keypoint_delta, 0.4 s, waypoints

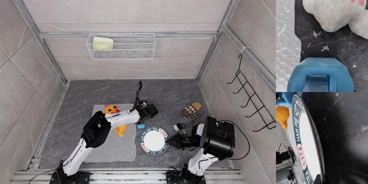R 180 854 320, -85 51 15, 50 86 -10, 4. L 16 859 483, -7 88 47, 100 3 9, 54. Camera 881, 0 76 65, 100 0 0

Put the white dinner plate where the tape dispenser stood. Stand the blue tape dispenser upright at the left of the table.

R499445503506510503502502503 L462352490463497501544500509
